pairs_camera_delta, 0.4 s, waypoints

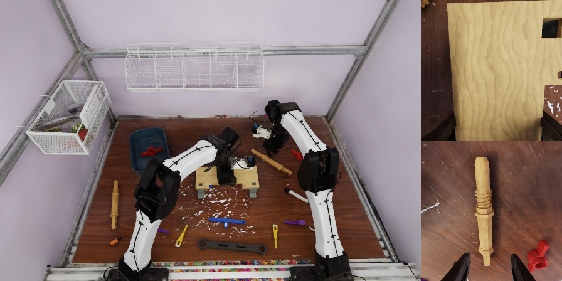R 272 45 998, 5 62 78, 65 -61 45, 44. L 84 142 933, 36 55 76, 1 81 -59, 77. Camera 886, 0 -63 -78

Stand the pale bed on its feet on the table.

R: position x=+2 y=+14 z=+1 rotation rx=-3.3 ry=+1.1 rz=-1.4 grip=-1 | L: position x=-6 y=+7 z=-8 rotation rx=-2.8 ry=-1.1 rz=+0.7 grip=-14
